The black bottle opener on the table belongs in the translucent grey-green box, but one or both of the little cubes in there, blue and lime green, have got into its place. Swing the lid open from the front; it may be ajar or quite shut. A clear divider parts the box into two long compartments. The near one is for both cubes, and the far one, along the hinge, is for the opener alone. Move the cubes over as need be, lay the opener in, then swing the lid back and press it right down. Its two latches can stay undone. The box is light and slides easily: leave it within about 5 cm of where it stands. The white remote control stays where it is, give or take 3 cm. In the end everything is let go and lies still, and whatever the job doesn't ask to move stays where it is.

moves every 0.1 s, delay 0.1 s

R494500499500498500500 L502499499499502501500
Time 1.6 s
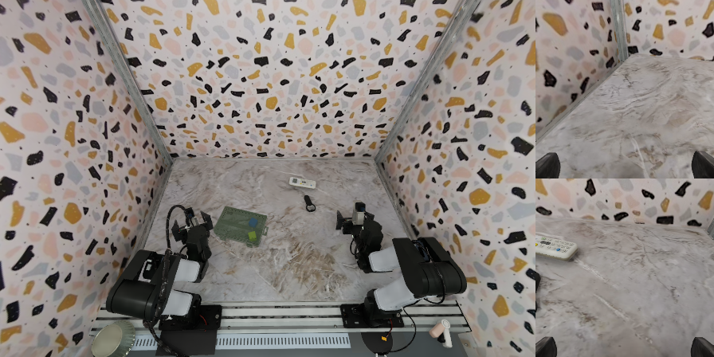C548 R586697374500526596600493502094 L423689363453517586588509546094

R489501498499495500500 L503498498497504502500
R475502494498489499500 L508494496494510505500
R462504491496483499500 L511491495491514508500
R466502492497485499500 L510497495491513508500
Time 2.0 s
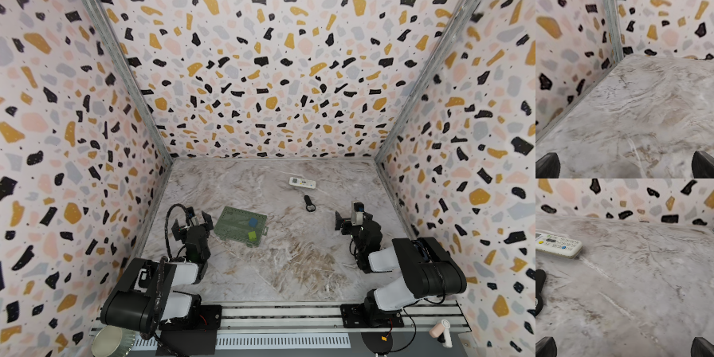C548 R585698374498527596600493504094 L424688363456517588590510543094

R465501491497483498500 L511503495487514509500
R462503490497482498500 L513508494484516510500
R463503490497482498500 L511504495486514509500
R459502490497481498500 L512499496488516510500
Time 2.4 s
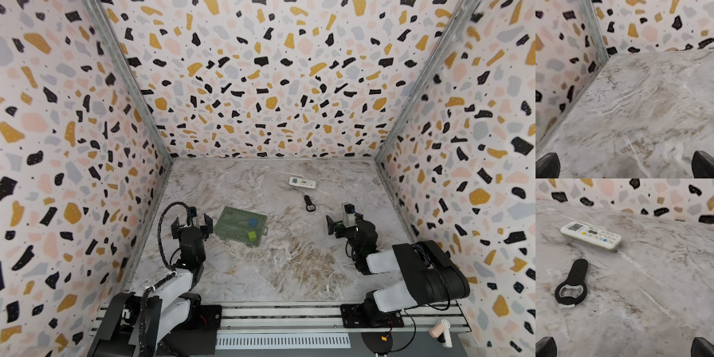C548 R574699372483531594598493520094 L427685361467521592594518530094

R458501490497480497500 L514499497487517511500
R462498492498482498500 L513495498490516509500
R460496494499481498494 L514491498492517510500
R457495494499480498494 L514492498492518510500
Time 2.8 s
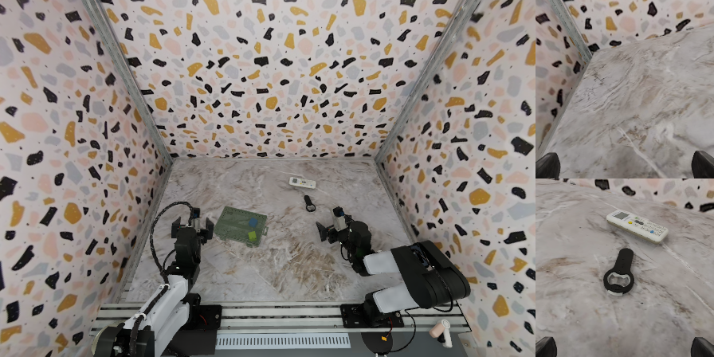C548 R562701368466536587592494539094 L430685358478528593595529514094

R460494495499481499500 L512491498494516509500
R459496493498480499495 L513489498496517509500
R457500492497480498495 L514489498498519510500
R461501492497482498500 L512488498499516509500
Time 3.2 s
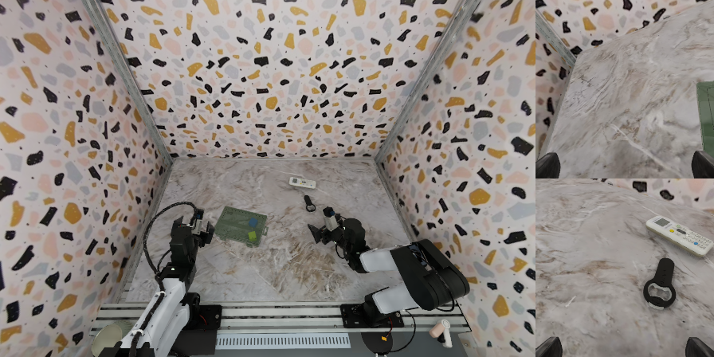C548 R550701366450538578583494556085 L432685356490535593593537496094

R459503491497480498495 L512487499502518510495
R458503490496479498495 L513485499503519510495
R461502492497481498500 L511485499505517509500
R458501490497480498500 L512486498507519510500
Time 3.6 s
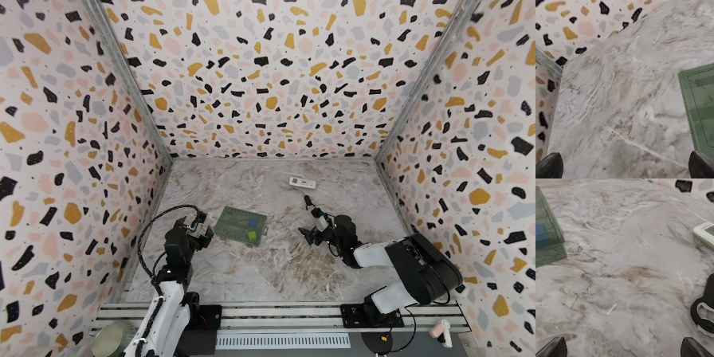C548 R538702363437541566571495570080 L434685355501537593588544482090

R457503488496479498500 L513487498508520511500
R462503489496481498500 L511491498508518509500
R460503488496480498493 L513494496509520510494
R459504487496479498493 L513495496512521510494
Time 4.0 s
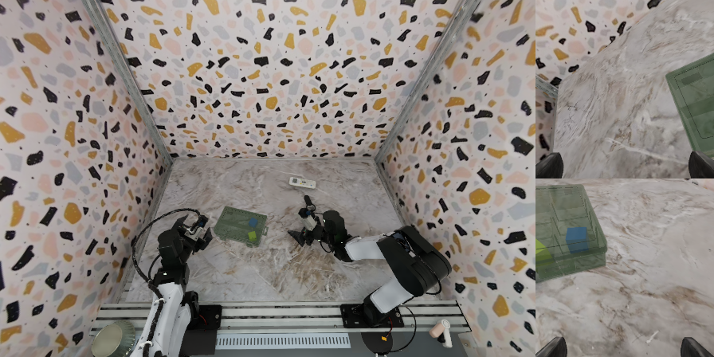C548 R526702361427544552557497582078 L435685354512535593581551471089

R462504488496481498500 L511491497513519509500
R461504486496480499500 L513488497515521510500
R459504485496479498500 L514488497515523511500
R463504486496480498500 L513488497514520510500
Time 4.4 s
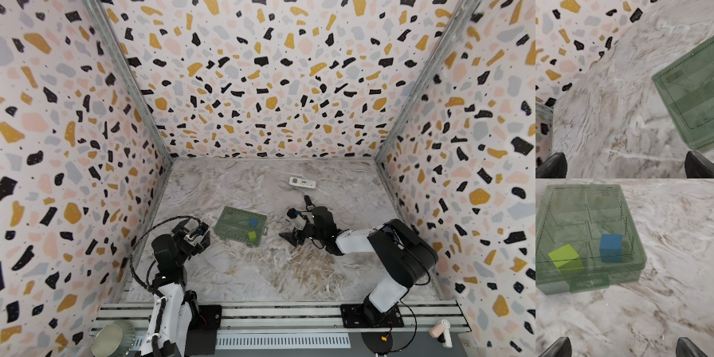C548 R516703359421546540544499590073 L436686352522531592574557463084

R476502489497486499500 L516491495515522512493
R490502491497491499500 L519492493517524514493
R496502493498495499500 L521495492518526515493
R496501495498496500500 L523496490518527517500
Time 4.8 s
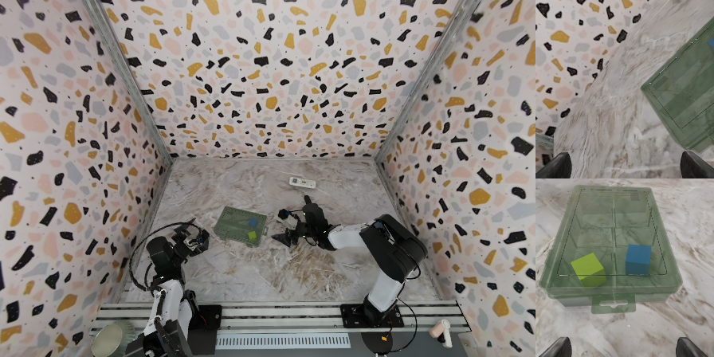C548 R508704357416547528532500595073 L438687351536525590562566457078

R496500497499496500500 L526495489519527518500
R496499497499496500500 L527496488519526519500
R497499498 L530500488518525520495
R498499498 L531505487516524520495
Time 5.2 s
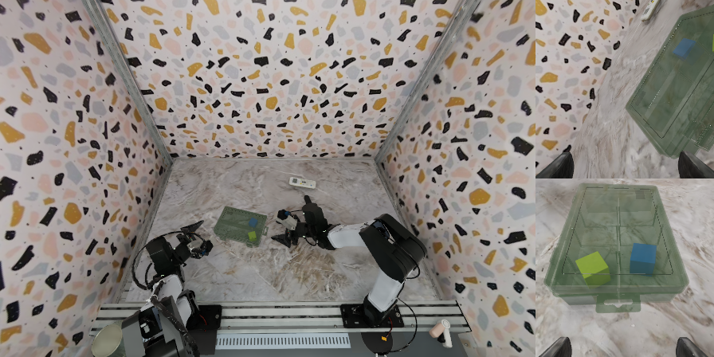C548 R507704356416548525529501596073 L444689349554521581539579453074

L532507487514523519495
L529508488512520516500
L524509489509517513500
L516506491506512509500
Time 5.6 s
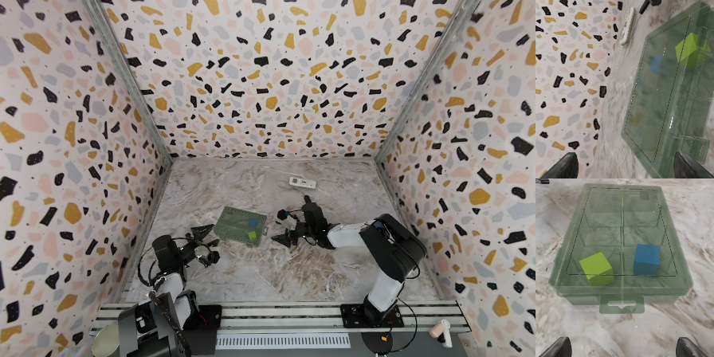C548 R507704355416548523528502596073 L451690346565522573516589458069

L514505492504510507500
L513503493504510506500
L514503494503510505500
L512502495503509505500
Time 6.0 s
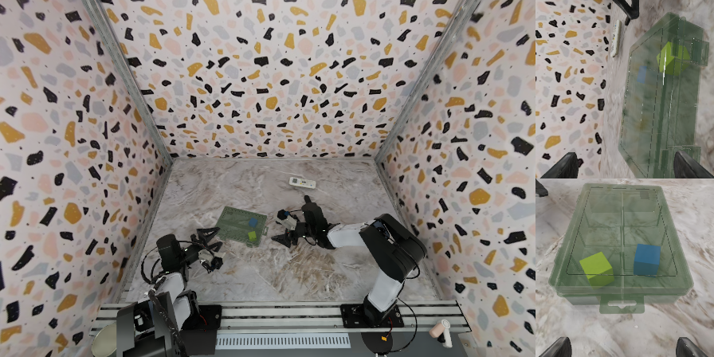C548 R507704355416548523528502596073 L455693345569525568504593462069

L512501496503509505500
L511500497503508505500
L509499498503507504500
L506498499502504502500
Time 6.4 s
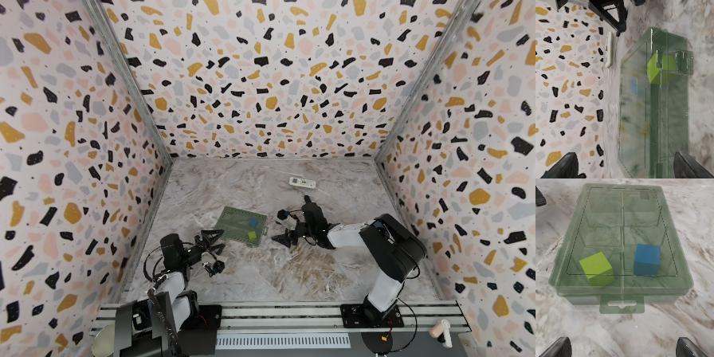C548 R507704355416548523528502596073 L459695343573527563495594465069

L503498500
L502497501
L502497501
L502497501
L502497501
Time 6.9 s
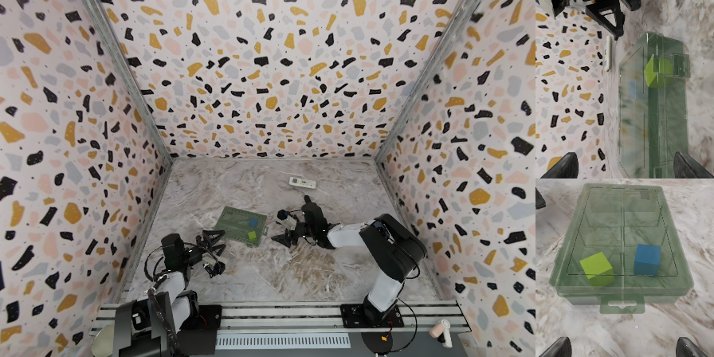C548 R507704355415548523527502596073 L460695342574527562493594466069

L501497501
L500497501
L500497501
hold
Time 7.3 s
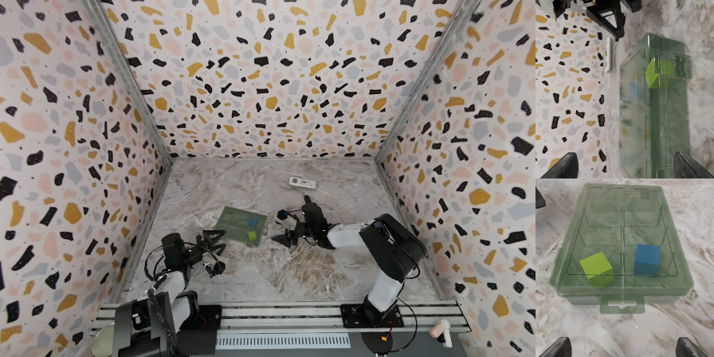C548 R507704355415548523527502596073 L460694343574527561493594467069

hold
hold
hold
R498502502 L505509507500501500500
